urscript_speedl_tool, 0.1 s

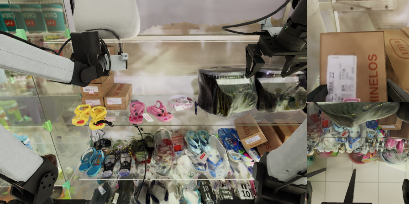R 308 113 445, -2 88 47, 100 0 3, 98. L -203 99 651, -16 -3 99, -2 100 3, 58. Camera 336, 0 41 91, 100 1 0

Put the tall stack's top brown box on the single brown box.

speedl(in_tool([0.000, 0.000, 0.000, 0.00, 0.00, 0.00]), a=5) # right
rq_move(0) # right
speedl(in_tool([0.059, 0.003, -0.013, -0.01, 0.66, -0.01]), a=5) # left
rq_move(122) # left
